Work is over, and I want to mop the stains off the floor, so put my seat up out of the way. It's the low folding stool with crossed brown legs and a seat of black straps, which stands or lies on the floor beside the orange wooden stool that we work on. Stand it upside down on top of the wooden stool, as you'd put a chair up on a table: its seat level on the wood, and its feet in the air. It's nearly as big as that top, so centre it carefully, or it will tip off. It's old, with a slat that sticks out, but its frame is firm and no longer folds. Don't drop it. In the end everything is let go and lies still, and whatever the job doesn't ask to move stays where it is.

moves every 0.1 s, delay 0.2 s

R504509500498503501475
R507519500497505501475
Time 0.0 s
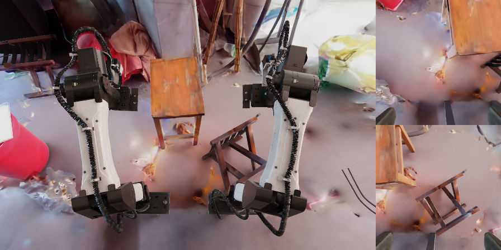C563 R557643352499588548600500502094 L445645349500589545600501499094

R512532499495509502487
R517536499496513503500
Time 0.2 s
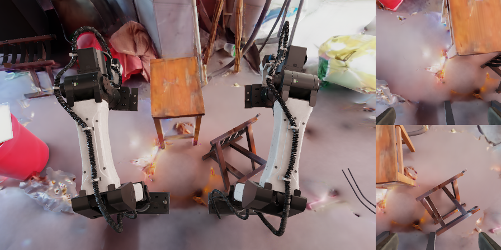C563 R557646351498589546600501502070 L445645349500589545600501499094

R516525500499512502500
R517522500501513501500
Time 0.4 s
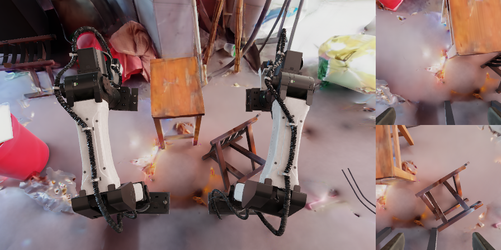C563 R559655350498592539600504498070 L445645349500589545600501499094

R517523500502513500500
R519530498500515501500
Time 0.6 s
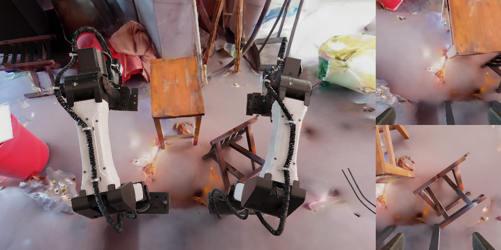C563 R561659350498593537600505492070 L445645349500589545600501499094

R519533497499516501500
R520533498500516501500
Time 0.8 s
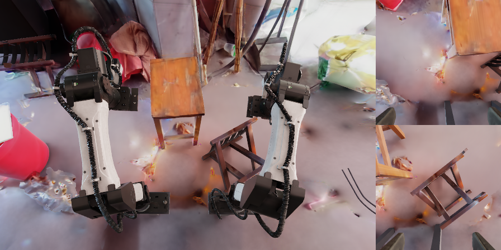C563 R563666349500594534599506486070 L445645349500589545600501499094

R519533498500515500500
R519533498501515500500
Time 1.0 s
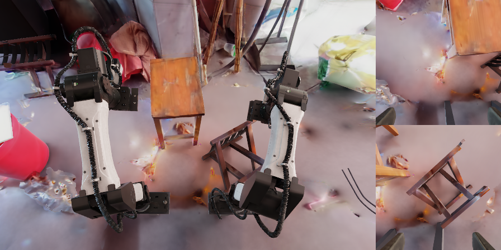C563 R565673348500595531598507479070 L445645349500589545600501499094

R519533498501515500500
R519534497501516500500
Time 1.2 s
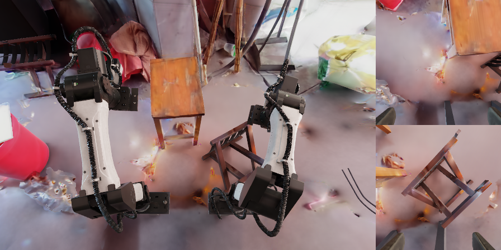C563 R567678347501596529596507474070 L445645349500589545600501499094

R519534496501516499500
R519535495501516499500
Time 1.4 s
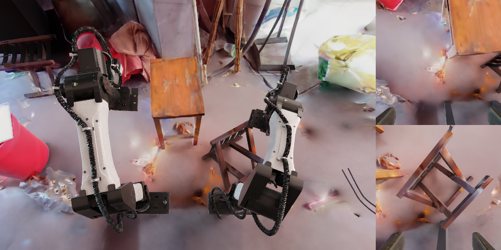C563 R569685345502596527594507468070 L445645349500589545600501499094

R519536495500516499500
R519537494500516499500
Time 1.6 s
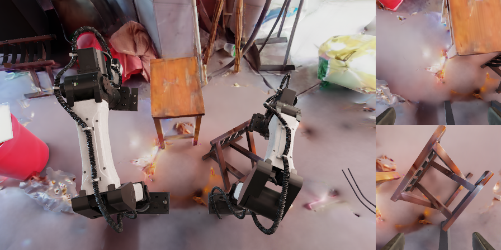C563 R571692343503597526591508460070 L445645349500589545600501499094

R518539494500516499500
R518540492499516500500
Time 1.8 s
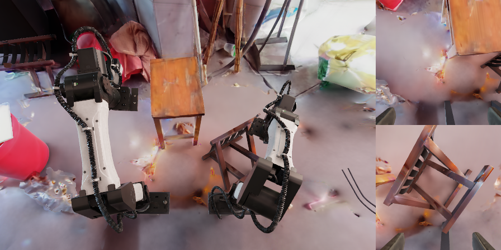C563 R573699341505597524588507453070 L445645349500589545600501499094

R518540492500516499500
R518540491500516499500
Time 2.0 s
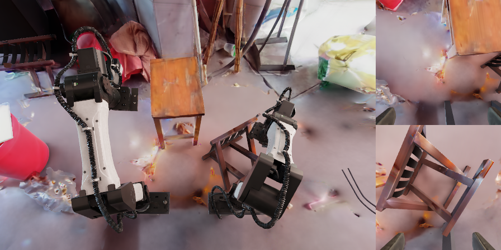C563 R575706339505597522585507447070 L445645349500589545600501499094

R517539490501515498500
R516539489501516498500
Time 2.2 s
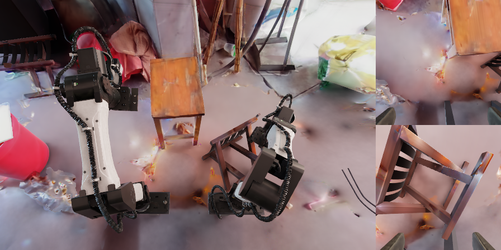C563 R576713337506598520581507441070 L445645349500589545600501499094

R516538488501516498500
R516537487501516498500
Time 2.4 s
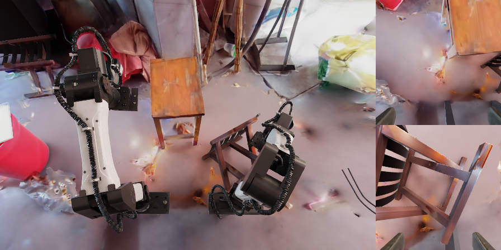C563 R578719334507598518576507436070 L445645349500589545600501499094

R516537485501517497500
R515535484501517497500
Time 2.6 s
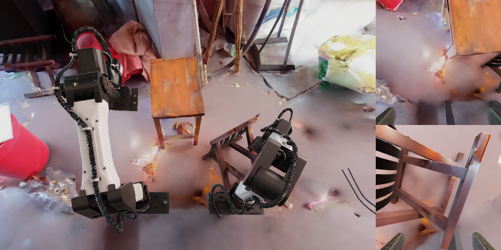C563 R579726331507598517571506430070 L445645349500589545600501499094

R514532485501517496500
R512520491501513496500
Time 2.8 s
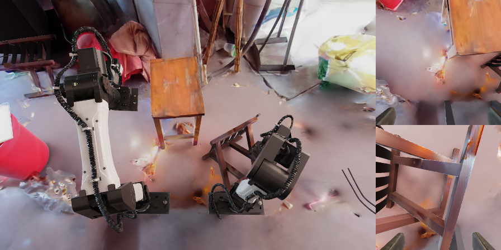C563 R580732327508598515566506425070 L445645349500589545600501499094

R512517495502511496500
R511516497502509496500
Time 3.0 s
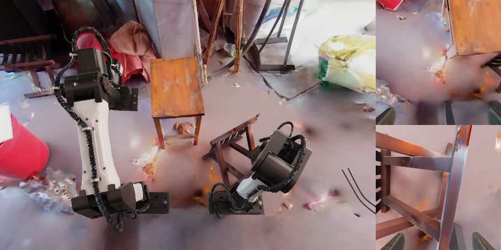C563 R580737325510599514561505421070 L445645349500589545600501499094

R509518493500509498500
R506517492499508498500
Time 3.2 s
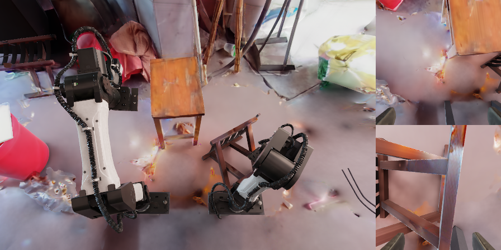C563 R582739325512598515558505419070 L445645349500589545600501499094

R507511495500506498500
R506509496500505498500
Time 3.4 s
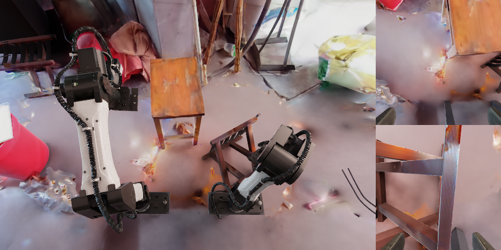C563 R582742324512598514556505417070 L445645349500589545600501499094

R505509496499504498500
R504511495499504499500
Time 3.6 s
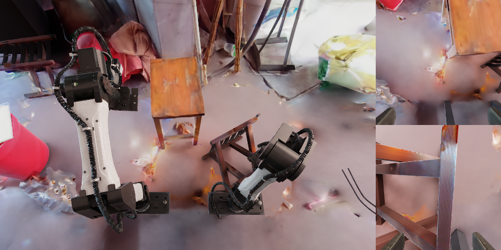C563 R583743324513598515555505417070 L445645349500589545600501499094

R503512494498504499500
R503511494499504499500
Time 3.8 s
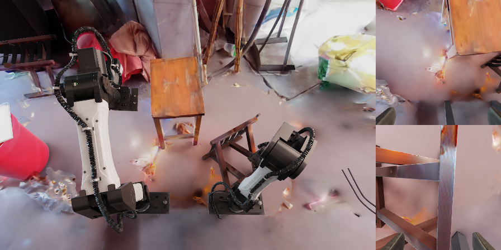C563 R583745324513598515555505416070 L445645349500589545600501499094

R503508494499504499500
R502505494499503499500
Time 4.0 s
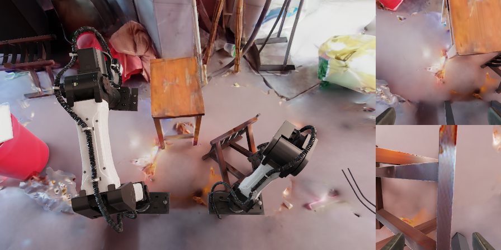C563 R583746324513598515554505416070 L445645349500589545600501499094

R502503494498503500500
R501503494498503500500
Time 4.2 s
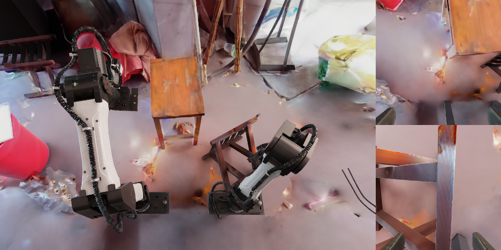C563 R583747324514598515554505416070 L445645349500589545600501499094

R501503493498503500500
R501503493498503500500
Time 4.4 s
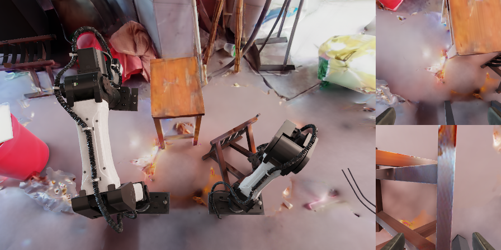C563 R584747324514598515554505416070 L445645349500589545600501499094

R500502494498502500500
R500502496
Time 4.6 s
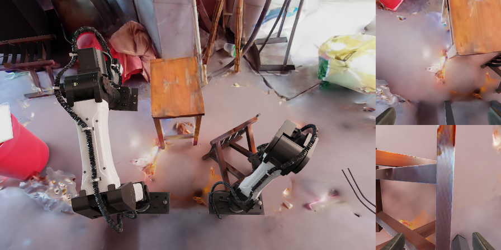C563 R584747324514598515553505415070 L445645349500589545600501499094

R499501497
R499501498
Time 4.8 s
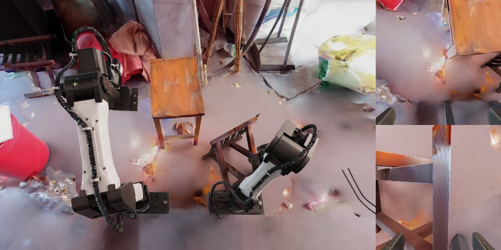C563 R584747323515598514552504415070 L445645349500589545600501499094

hold
hold
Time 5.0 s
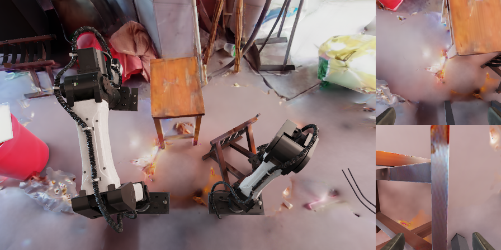C563 R584748323515598513552504415070 L445645349500589545600501499094

hold
R501506500
R502512501499500500500
R504520503
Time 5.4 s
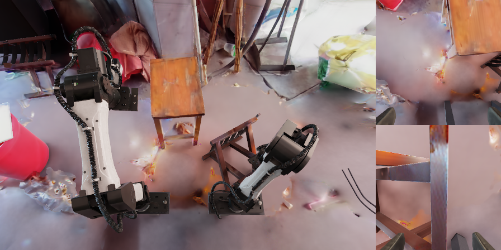C563 R584748322515598513552504415070 L445645349500589545600501499094

R507521507
R511514512503500498500
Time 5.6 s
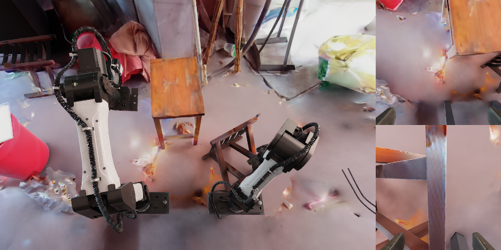C563 R582752320512599510552502414070 L445645349500589545600501499094

R515510517504500496500
R516508519505500495500
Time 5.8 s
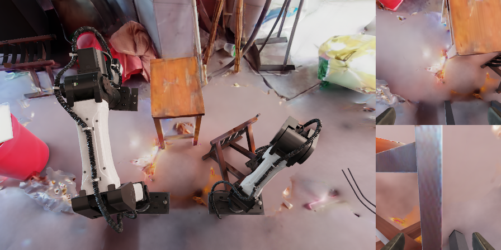C563 R581756319511599508552501414070 L445645349500589545600501499094

R513509516504499496500
R510508513503499497500
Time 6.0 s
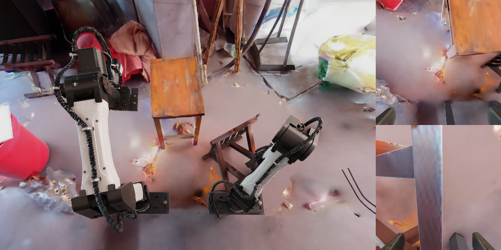C563 R583757321512599509551502414070 L445645349500589545600501499094

R510505513503499498500
R510505513504499497500
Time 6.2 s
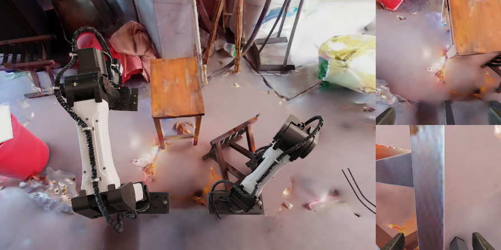C563 R583759321512599509551501414070 L445645349500589545600501499094

R510505512503499498500
R508507510503499498500
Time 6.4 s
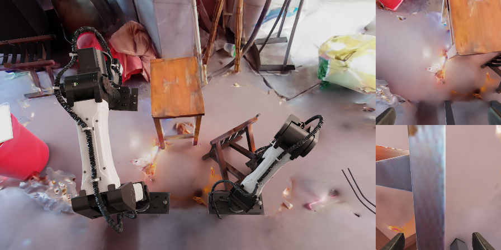C563 R584760322513599510551502414070 L445645349500589545600501499094

R508506511503499498500
R508504511503499498500
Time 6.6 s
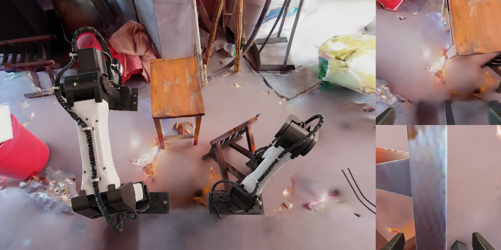C563 R584761322513599509551502414070 L445645349500589545600501499094

R508501511503499498500
R508499510503499498500
